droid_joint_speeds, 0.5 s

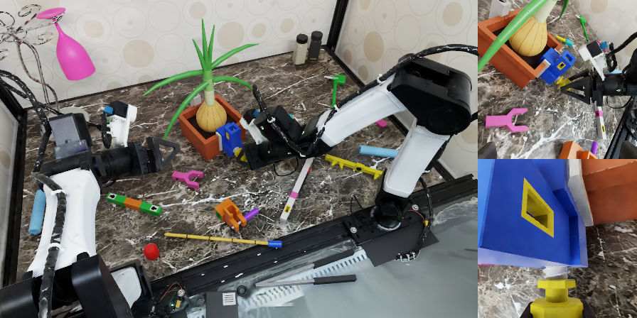R joints 46 92 36 10 5 32, 278 -37 43, 54 45 -71, 30 -89 -34, 34. L joints 1 56 40 -33 54 6, 243 175 198, 40 -80 -45, -58 -60 55, 95. Camera -237 166 730, 59 -21 -78, -34 -94 0

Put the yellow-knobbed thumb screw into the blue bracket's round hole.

[-0.25, 0.16, -0.25, 0.70, -0.58, 0.36, 1.00, 0.00, 0.00, 0.00, 0.00, 0.00, 0.00, 0.00]
